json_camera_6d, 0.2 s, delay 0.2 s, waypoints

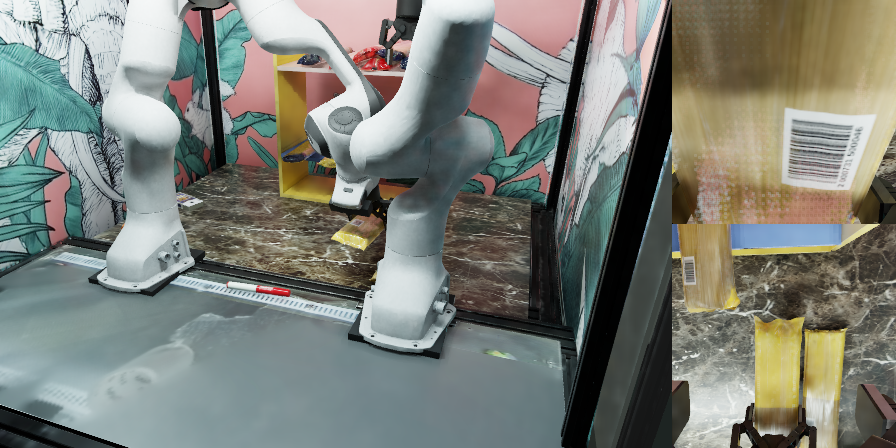R 174 -388 1248, -2 89 45, 91 20 -36, 85. L 84 -2 1249, 20 61 77, -91 -17 37, 78. Camera 598, 0 -91 -41
{"right": {"position": [0.174, -0.388, 1.248], "rotation": [0.412, -0.398, 0.820, 0.911, 0.204, -0.358], "gripper": 0.085}, "left": {"position": [0.084, -0.002, 1.249], "rotation": [-0.359, 0.774, -0.522, -0.911, -0.170, 0.375], "gripper": 0.078}}

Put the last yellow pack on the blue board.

{"right": {"position": [0.173, -0.371, 1.246], "rotation": [0.412, -0.398, 0.820, 0.911, 0.204, -0.359], "gripper": 0.085}, "left": {"position": [0.078, -0.018, 1.244], "rotation": [-0.358, 0.777, -0.518, -0.911, -0.168, 0.377], "gripper": 0.038}}
